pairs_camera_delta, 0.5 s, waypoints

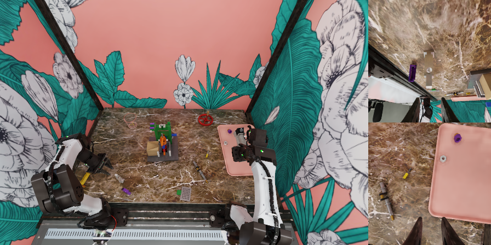R 259 147 787, -10 12 99, 99 -11 12, 25. L -382 249 810, 46 65 61, 25 -75 61, 29. Camera 910, 2 -63 -78

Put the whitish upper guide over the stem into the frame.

R: position x=-2 y=-11 z=-5 rotation rx=+3.0 ry=-0.4 rz=+0.4 grip=-1 | L: position x=+8 y=+10 z=+5 rotation rx=-0.8 ry=+0.4 rz=+0.1 grip=+1
